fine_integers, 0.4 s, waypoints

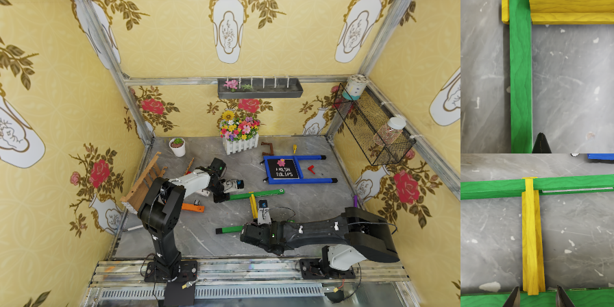R 177 -57 70, 71 4 -70, 4 -100 -1, 31. L 298 82 50, 4 -42 -91, -100 -10 0, 0. Camera -140 64 889, 65 0 -76, -1 -100 -1
17688,-5715,7039,-28765,-573,-11967,3076,29805,8203,5048,20853,-18890,4573,0

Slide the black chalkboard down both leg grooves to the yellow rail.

29723,-12604,14197,-29505,4963,-12502,3118,29826,8192,5048,20855,-18890,4565,0
